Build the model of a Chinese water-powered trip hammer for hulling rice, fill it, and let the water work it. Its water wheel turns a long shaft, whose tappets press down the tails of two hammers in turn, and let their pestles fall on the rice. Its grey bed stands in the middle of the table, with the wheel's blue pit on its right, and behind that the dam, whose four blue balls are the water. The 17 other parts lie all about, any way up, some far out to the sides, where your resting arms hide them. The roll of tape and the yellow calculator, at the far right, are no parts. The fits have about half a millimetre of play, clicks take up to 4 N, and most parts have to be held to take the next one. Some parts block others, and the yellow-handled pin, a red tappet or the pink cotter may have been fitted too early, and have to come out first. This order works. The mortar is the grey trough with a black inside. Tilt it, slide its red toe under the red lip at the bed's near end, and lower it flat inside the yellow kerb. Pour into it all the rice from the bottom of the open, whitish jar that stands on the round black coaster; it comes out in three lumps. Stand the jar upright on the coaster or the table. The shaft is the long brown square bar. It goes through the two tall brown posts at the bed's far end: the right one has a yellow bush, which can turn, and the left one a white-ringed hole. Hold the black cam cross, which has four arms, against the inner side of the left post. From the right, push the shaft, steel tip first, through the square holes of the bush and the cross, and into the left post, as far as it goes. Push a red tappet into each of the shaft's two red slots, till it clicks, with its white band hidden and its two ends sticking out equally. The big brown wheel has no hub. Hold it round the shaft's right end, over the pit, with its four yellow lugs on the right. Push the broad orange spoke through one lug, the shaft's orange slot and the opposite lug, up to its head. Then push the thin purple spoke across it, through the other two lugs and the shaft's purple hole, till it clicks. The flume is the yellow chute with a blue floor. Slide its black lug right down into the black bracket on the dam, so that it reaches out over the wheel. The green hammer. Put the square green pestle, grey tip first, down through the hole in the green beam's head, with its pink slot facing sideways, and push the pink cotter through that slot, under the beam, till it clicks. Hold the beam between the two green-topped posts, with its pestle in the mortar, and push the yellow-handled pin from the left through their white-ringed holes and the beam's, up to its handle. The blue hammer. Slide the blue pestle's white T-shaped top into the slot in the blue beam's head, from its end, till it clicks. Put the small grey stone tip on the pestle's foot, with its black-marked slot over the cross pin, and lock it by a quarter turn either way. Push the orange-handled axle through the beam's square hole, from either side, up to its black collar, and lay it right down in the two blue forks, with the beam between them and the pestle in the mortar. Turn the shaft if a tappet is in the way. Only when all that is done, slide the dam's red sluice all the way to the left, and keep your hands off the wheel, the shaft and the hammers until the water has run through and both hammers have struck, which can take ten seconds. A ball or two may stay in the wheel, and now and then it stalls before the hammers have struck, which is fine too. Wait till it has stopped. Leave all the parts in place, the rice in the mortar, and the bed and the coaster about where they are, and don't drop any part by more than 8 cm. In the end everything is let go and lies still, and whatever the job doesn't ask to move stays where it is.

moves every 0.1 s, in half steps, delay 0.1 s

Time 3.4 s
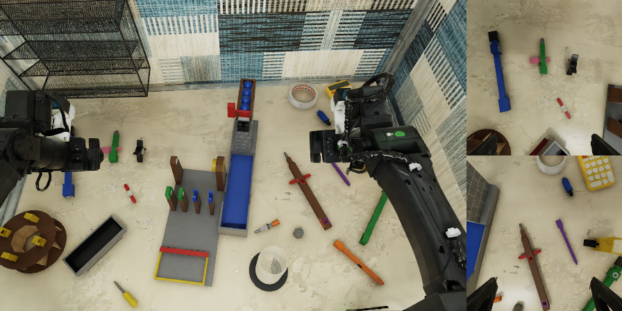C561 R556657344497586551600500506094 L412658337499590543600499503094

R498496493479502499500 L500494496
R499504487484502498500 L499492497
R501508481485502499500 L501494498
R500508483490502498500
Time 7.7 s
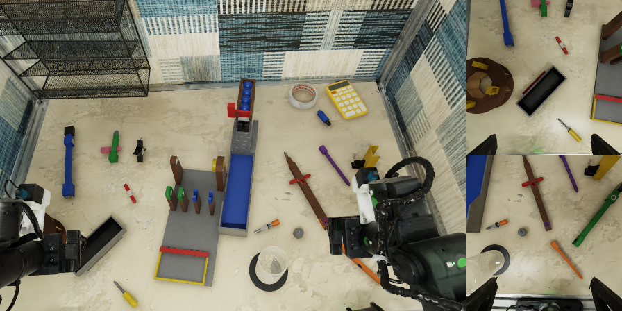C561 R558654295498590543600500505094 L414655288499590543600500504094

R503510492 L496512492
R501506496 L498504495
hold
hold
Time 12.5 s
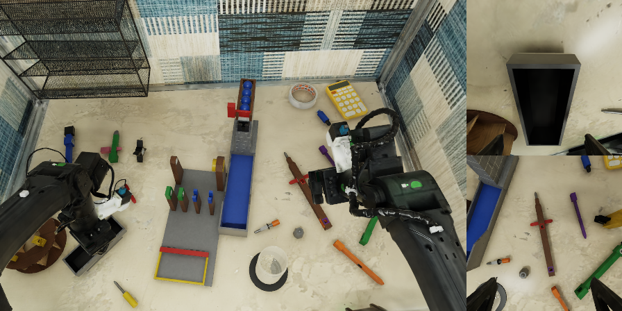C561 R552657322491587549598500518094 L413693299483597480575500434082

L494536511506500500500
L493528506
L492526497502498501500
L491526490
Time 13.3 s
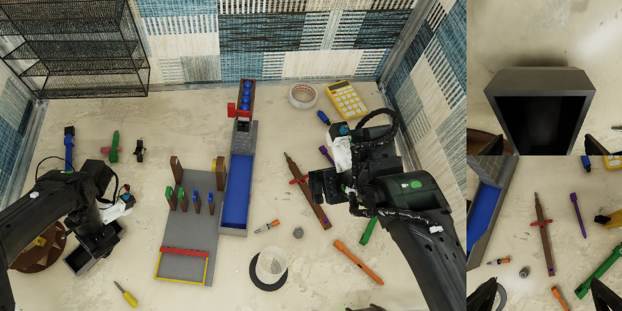C561 R552657322491587549598500518094 L413699298483597481574500433082

L489514494
L491510497
L491510497
L491510497
L491510497
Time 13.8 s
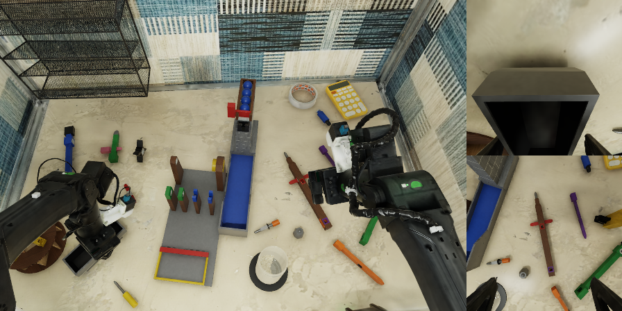C561 R552657322491587549598500518094 L413700298483596480574500433082

L491508495
L495506496
L496502499
hold
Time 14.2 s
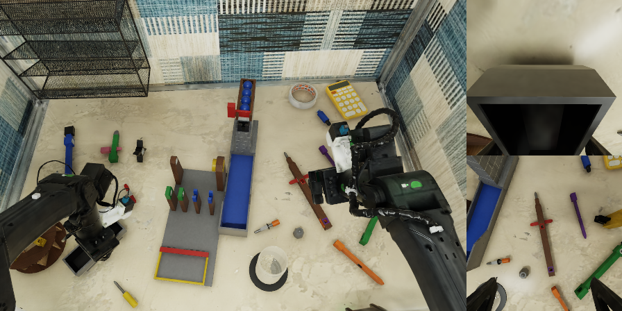C561 R552657322491587549598500518094 L412701297482596480575500434082

L500500500500500500460
L500500500500500500460
L501500498498500499460
L501500498498500499460
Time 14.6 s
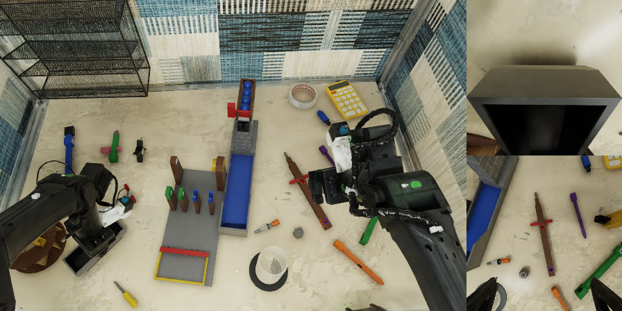C561 R552657322491587549598500518094 L411702297482596480575501434056

L501500498498500499460
L501500498498500499460
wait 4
L502466488494502500490
L504430478489502500490
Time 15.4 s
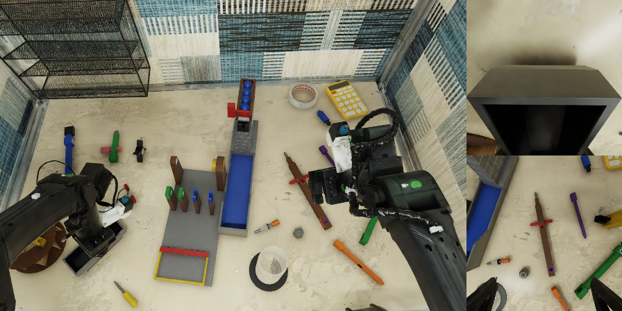C561 R552657322491587549598500518094 L411701297482596480575500434056

L532422478492516499490
L559426484498528495490
L558446483500528496490
L565462479498532495490
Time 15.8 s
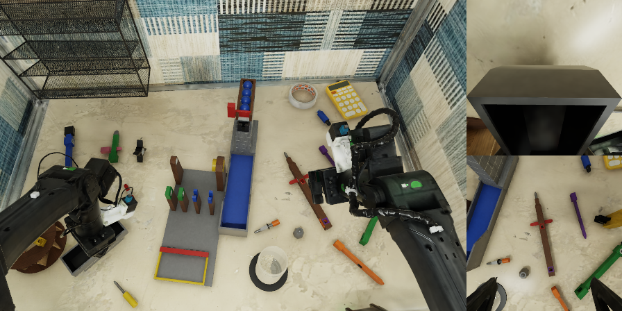C561 R552657322491587549598500518094 L416694295480595477569497428056

L570472479498536495490
L559476484500530496490
L568476484500534494490
L573476482498534493490
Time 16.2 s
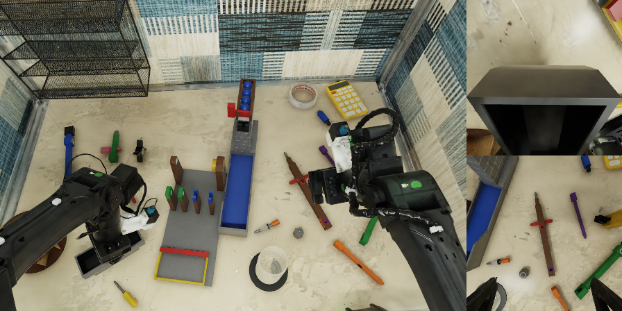C561 R552657322491587549598500518094 L426692292477595477554493416056

L559478485500528494490
L566480482498534495490
L572484478493536495490
L559484484495530496490
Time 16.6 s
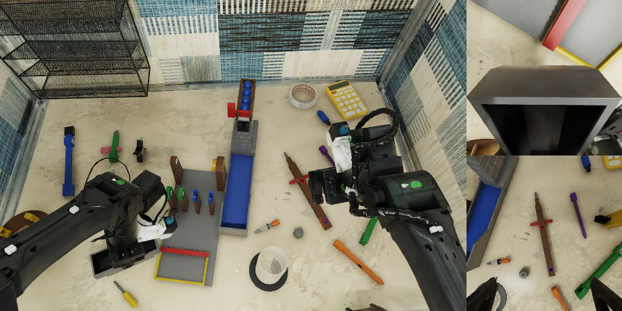C561 R552657322491587549598500518094 L435691289475595480539491408056

L570486479493534495490
L571484475493536495490
L558484481495530496490
L568484478494534493490
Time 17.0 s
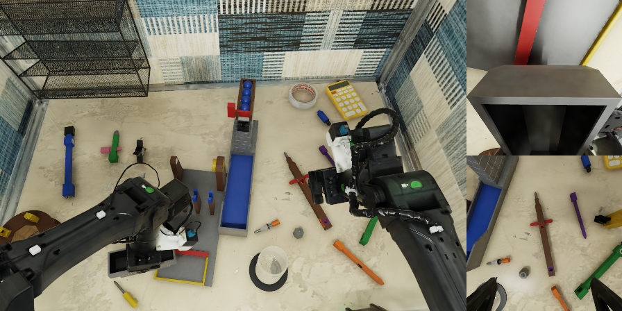C561 R552657322491587549598500518094 L446690287472594482520488403056

L570484479494534493490
L562486482494530493490
L563490479496530494490
L553494479495526496490
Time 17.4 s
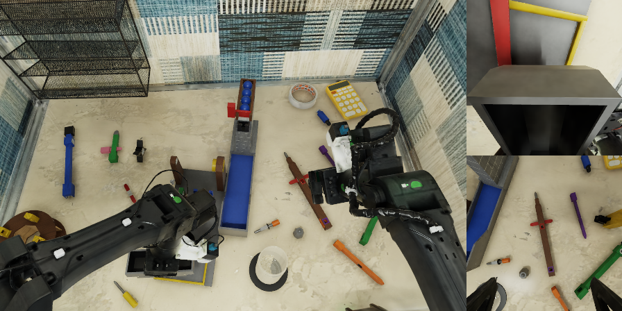C561 R552657322491587549598500518094 L457690285472595485503485401056

L549494482494524498490
L542494484497520497490
L526500488497512497490
L514504490499506497490
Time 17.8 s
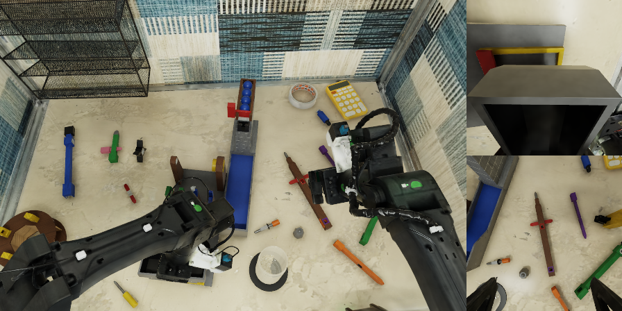C561 R552657322491587549598500518094 L463691283470594486491483402056

L511508493
L510512495
L509514493
L507516492
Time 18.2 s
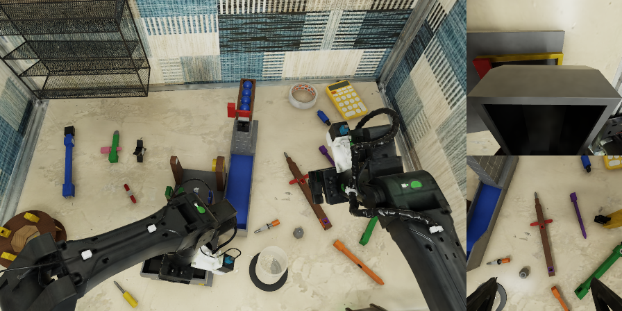C561 R552657322491587549598500518094 L464693283470594486490482402056

L507516492
L509510493
L509504493
L507500492
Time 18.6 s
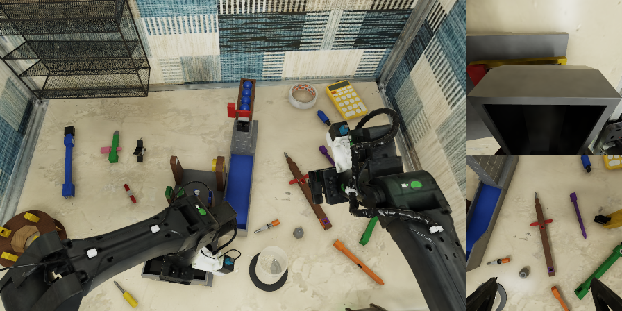C561 R552657322491587549598500518094 L464695283470594486490482402056

L507498492
L505498491
L505498493
L502498494
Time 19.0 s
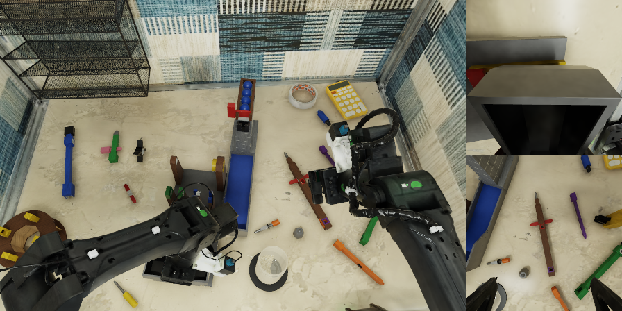C561 R552657322491587549598500518094 L465696282470594486489482402056

L501496496
L503496499
L502496501
L502496501
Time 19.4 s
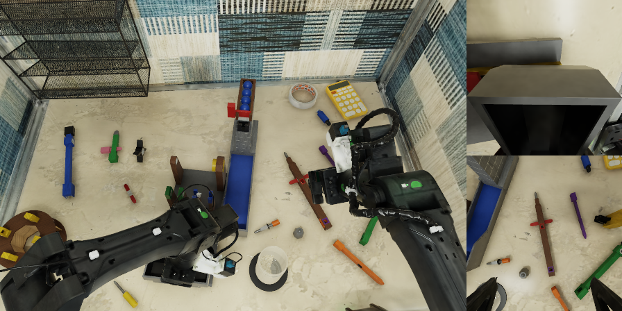C561 R552657322491587549598500518094 L465696281470594486489482402056

L501496503
L501496503
L501496503
L501496503
L501496503
L501496503
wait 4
L502504505503500499490
L504510508504500500490
L502514505
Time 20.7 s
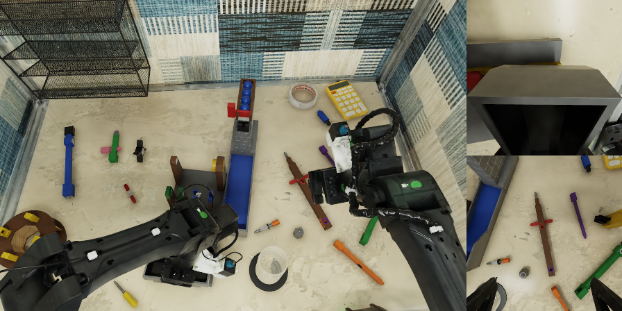C561 R552657322491587549598500518094 L465696282471595486489482402056

L499518504506502502490
L496516500
L494514500
L497510509
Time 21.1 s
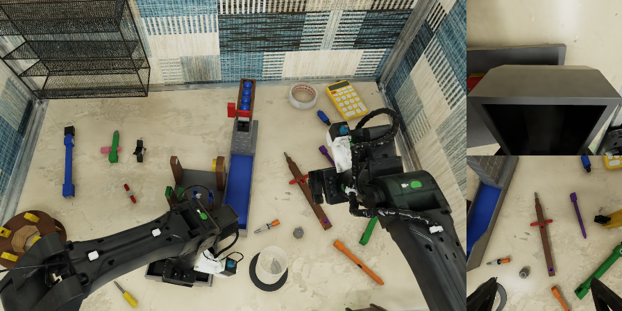C561 R552657322491587549598500518094 L466697282472595487488484402056

L496508518
L495508524505500504490
L500508528508500503490
L504512529515500501490
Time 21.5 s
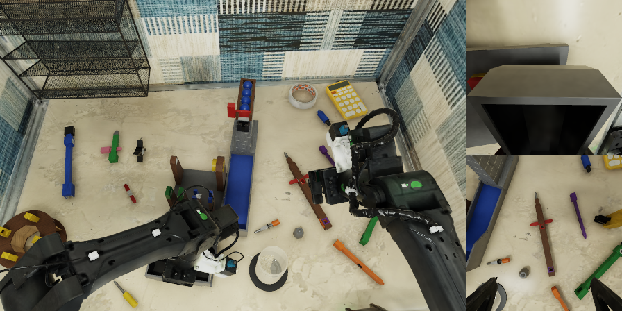C561 R552657322491587549598500518094 L466697283472595489488485402056

L509514527522498499490
L509516522526498499490
L507518522533498497490
L504512518531498497490
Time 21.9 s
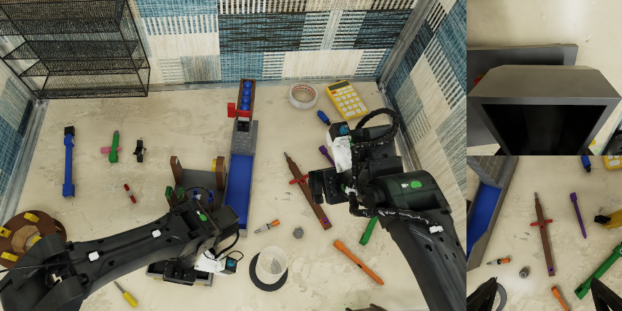C561 R552657322491587549598500518094 L465698284472596493488489401056

L504510508525498496490
L503508503520498499490
L502506505515498499490
L502506505513498500490
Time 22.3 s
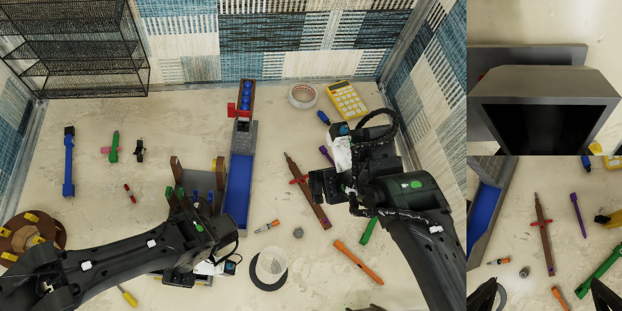C561 R552657322491587549598500518094 L465699284473596501488497401056

L502506505513498500490
L502506505513498500490
L502506505513498500490
L502506505513498500490
L502506505513498500490
L502506505513498500490
L502506505513498500490
L502506505513498500490
L498502499501500503490
L493498495490500505490
L494494498483500506490
L496492500476500506490
L499492502476500506490
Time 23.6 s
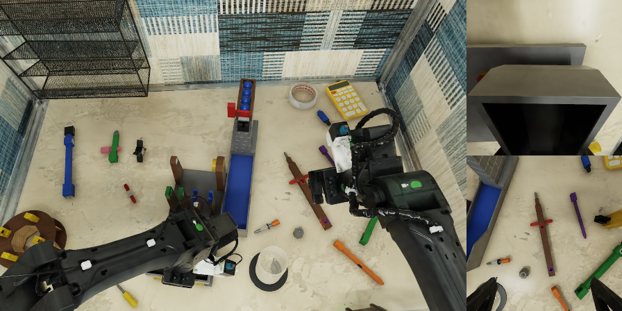C561 R552657322491587549598500518094 L465698284473596498488494401056

L500494504482500504490
L501496496488500504490
L500498489494502504490
L499498485
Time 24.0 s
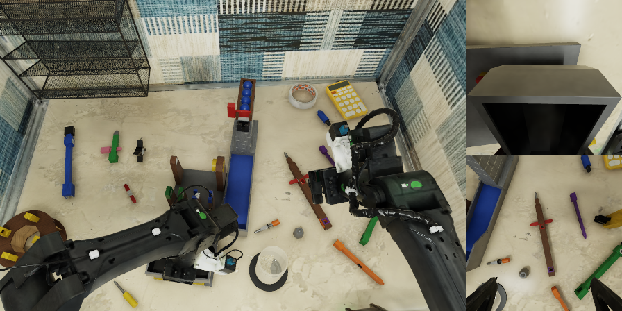C561 R552657322491587549598500518094 L465698284472596490489487402056

L496490488495500502490
L495480490492500504490
L496480492495500502490
L498484495
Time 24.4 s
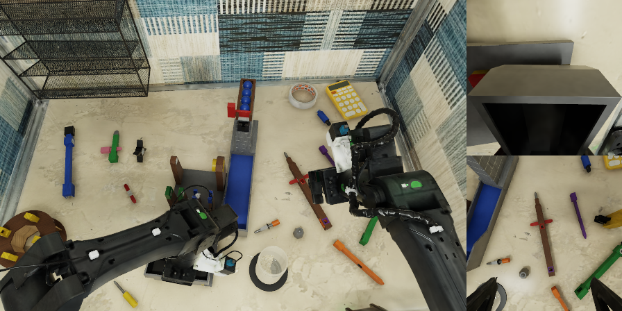C561 R552657322491587549598500518094 L465697283471595489489485402056

L498490495
L496494494
L497494497
L497496497
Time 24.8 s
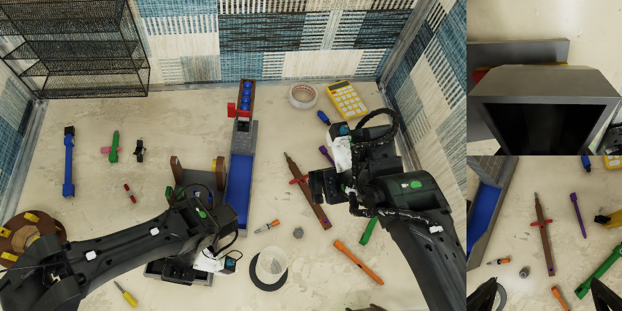C561 R552657322491587549598500518094 L465696283471595488489484402056

L499496497
hold
hold
hold
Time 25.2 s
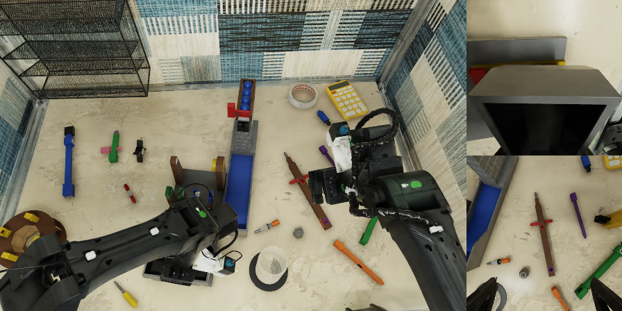C561 R552657322491587549598500518094 L465695282471595488489484402056

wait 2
L504506501
L506514500503502499490
L503518499
L501524496
L497522497
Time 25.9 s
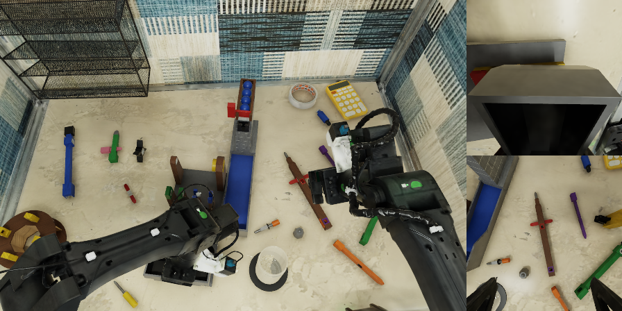C561 R552657322491587549598500518094 L465695282471595488488484402056

L495520496
L497514508
L498512516
L498512523504500501490
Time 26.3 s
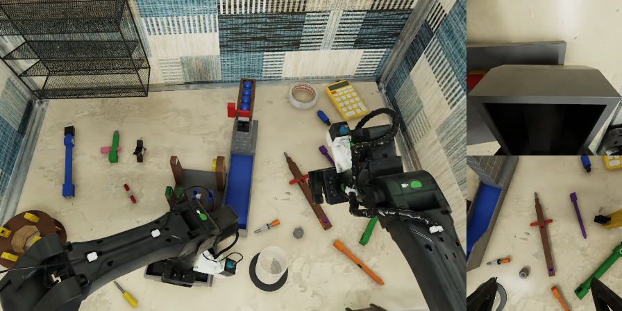C561 R552657322491587549598500518094 L465696282471595488488484402056

L502514529506500500490
L506516530515500499490
L509520529524498498490
L505522521527498497490
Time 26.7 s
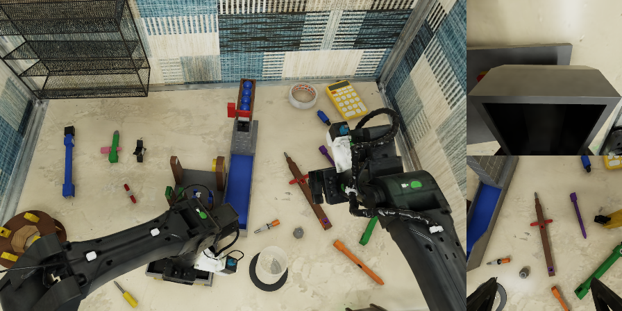C561 R552657322491587549598500518094 L466696283473596490488486402056

L503522520531498497490
L503518516531498497490
L502514511527500497490
L501512509522500498490
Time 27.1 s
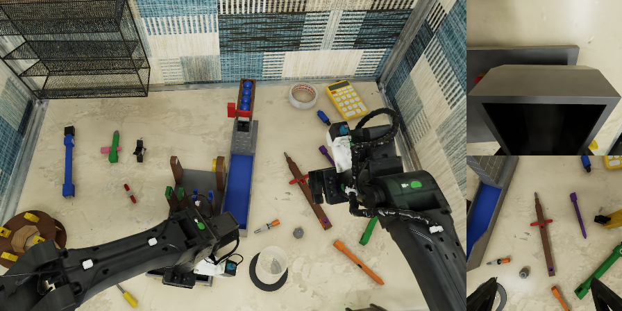C561 R552657322491587549598500518094 L466698283473596499487495401056

L500512511515498499490
L500510511513498500490
L500510513511496500490
L498510512511498500490
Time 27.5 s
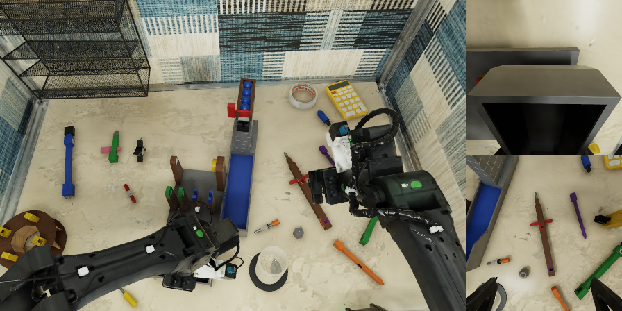C561 R552657322491587549598500518094 L466698283474596503487499401056

L498510512509498499490
L498510512508498501490
L498508510508498501490
L500508511506500500490
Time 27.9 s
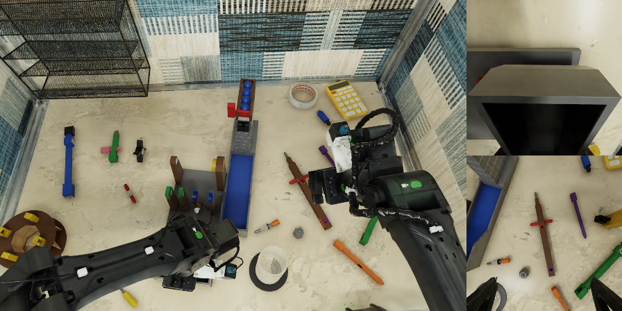C561 R552657322491587549598500518094 L466698283474596504487501401056

L500508511
L500508511
L501508509
L500508506
L495504502492502504490
L490500498479502505490
L492496504473502505490
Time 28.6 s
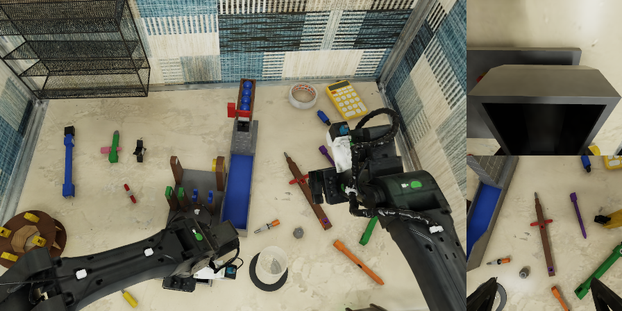C561 R552657322491587549598500518094 L466698283474596505487501401056

L494492504467500507490
L502490505473500505490
L503490499476500502490
L502492488483502500490
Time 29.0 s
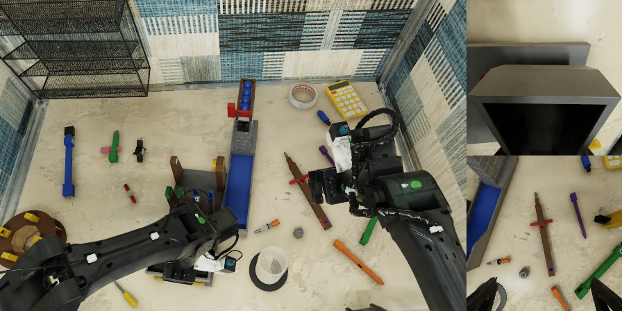C561 R552657322491587549598500518094 L465698285472596495489491401056

L502492482485502499490
L502494477487502500490
L500484477485500501490
L497474480485500501490
L497474480485500501490
L497474480487500501490
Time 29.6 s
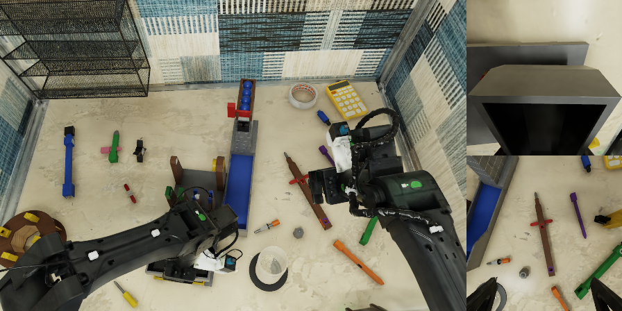C561 R552657322491587549598500518094 L465698285472596493489489401056

L496476482487500501490
L496476482487500501490
L496476482487500501490
L496476482487500501490
L495476483489500502490
L495478485490500503490
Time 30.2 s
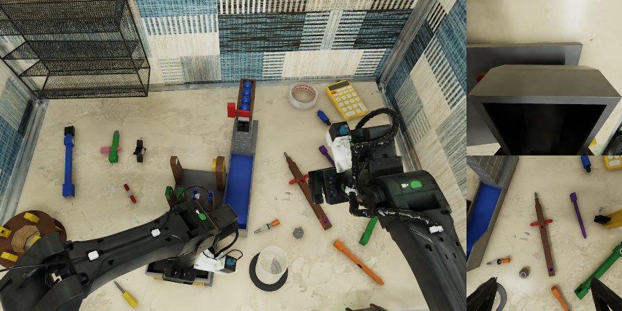C561 R552657322491587549598500518094 L465698284472596491489487401056

L495482490493502502490
L492500488495502502490
L489510490494500504490
L494512493
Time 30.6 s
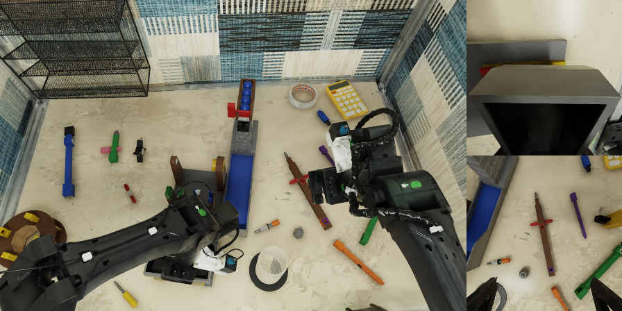C561 R552657322491587549598500518094 L466693283472595488488484402056

L495512496
L496512499
L500508500
L503506503
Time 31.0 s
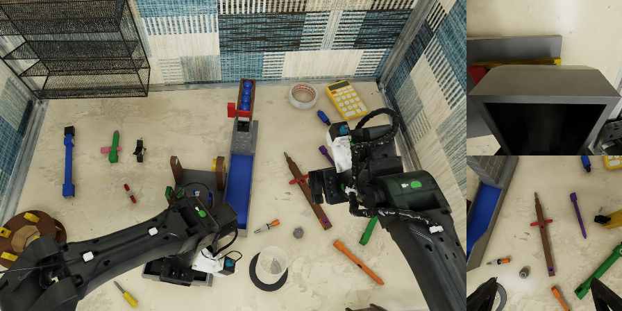C561 R552657322491587549598500518094 L464694282471595487489483402056

L503506503
L503506503
L503506503
L501504503
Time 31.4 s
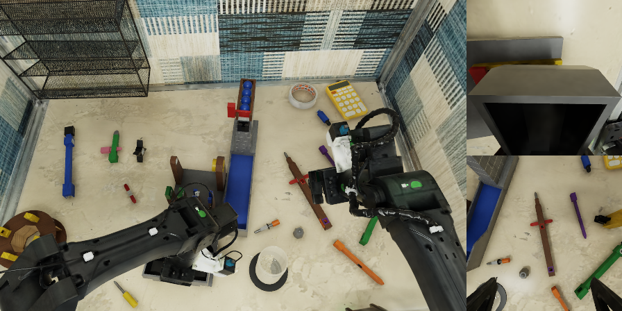C561 R552657322491587549598500518094 L465694282471595487489483402056

hold
hold
hold
hold
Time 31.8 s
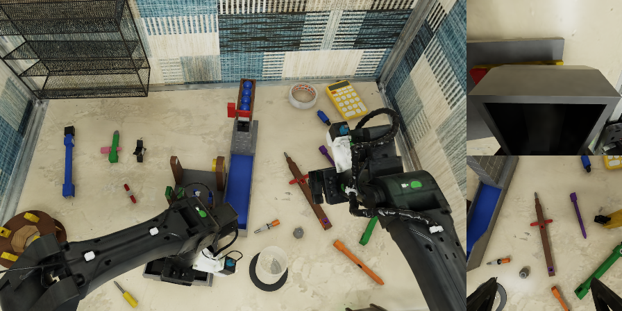C561 R552657322491587549598500518094 L465695282471595487489483402056

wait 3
L504508501503500499490
L508516503505502498490
L504522500
L501524496
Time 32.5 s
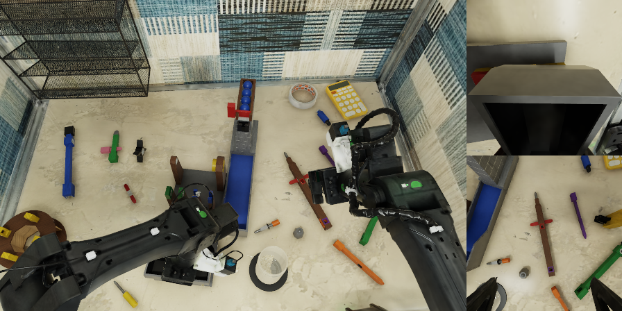C561 R552657322491587549598500518094 L465696282472595488489484402056

L499518497
L503510499
L503504510
L502502518501500503490
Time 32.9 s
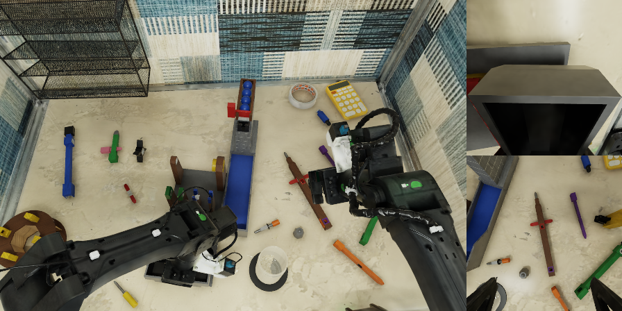C561 R552657322491587549598500518094 L465698282472595488489484402056

L504502525506500502490
L509504529508502501490
L512508530518500496490
L516510532528498493490
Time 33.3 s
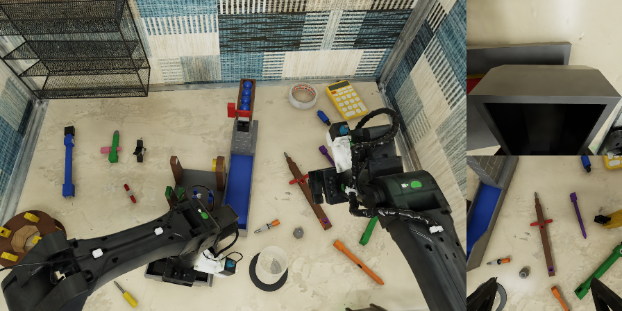C561 R552657322491587549598500518094 L465698283471595487488483402056

L515512529533498493490
L514512526537498492490
L509512521534498494490
L507510515530498494490
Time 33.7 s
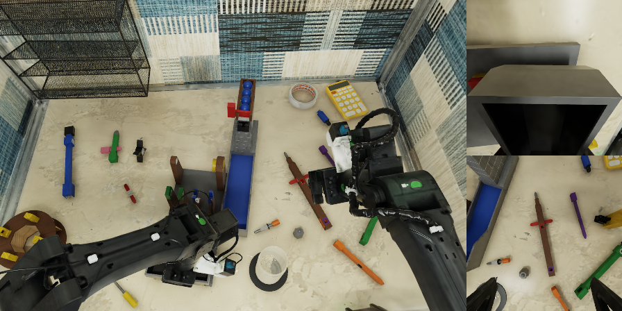C561 R552657322491587549598500518094 L465699283472596495487491401056

L504510512525498496490
L504510512520498497490
L504510512516498497490
L503512514513498499490
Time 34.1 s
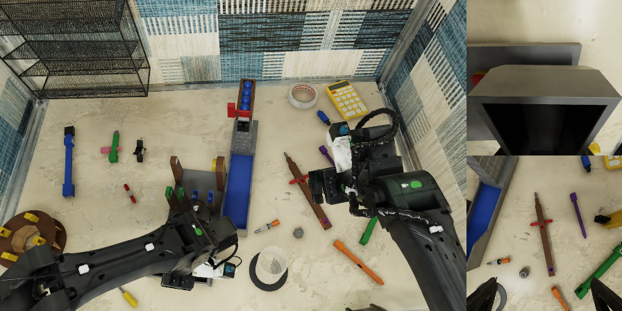C561 R552657322491587549598500518094 L465699283473596502487498401056

L503512514511498498490
L503512514511498498490
L503512514511498498490
L504512512511498498490
L504512512511498498490
L503512514511498498490
L503512514511498498490
L499508508499498502490
L495502502488500504490
L499498504481500506490
L499494504475500505490
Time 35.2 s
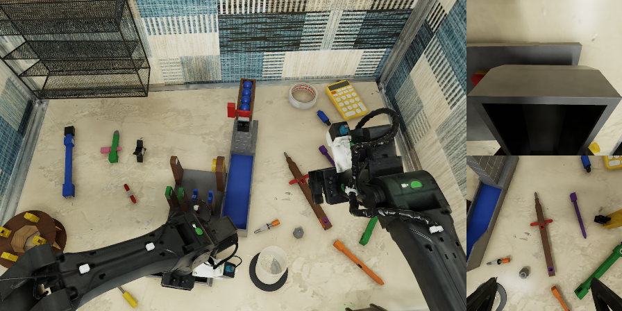C561 R552657322491587549598500518094 L465699283473596499487496401056

L502492507480500503490
L504492506485500501490
L502494494491500501490
L501496485
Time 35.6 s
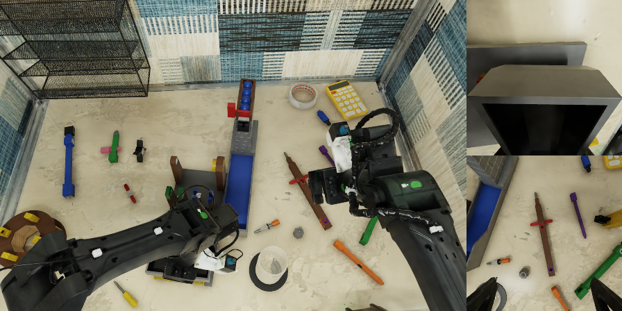C561 R552657322491587549598500518094 L465698285471595491489487401056

L501496479
L499486480
L496476482494500500490
L495476483494500500490
L495478483494500500490
L498478489
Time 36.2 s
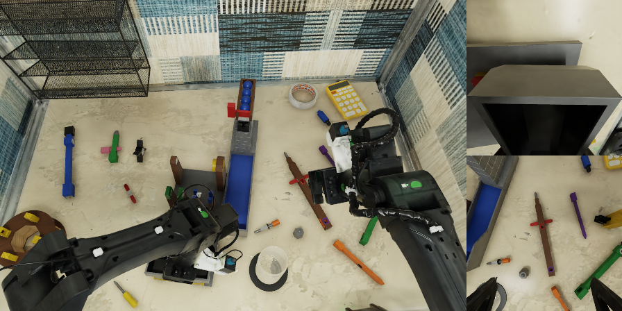C561 R552657322491587549598500518094 L465698284470595489489485402056

L497478490
L497480490
L499480491
L498480493
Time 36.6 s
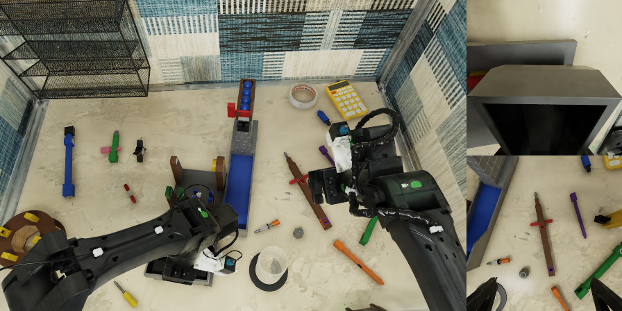C561 R552657322491587549598500518094 L464698283470595487489484402056

L503484497
L506490500
L508496503
L504502501
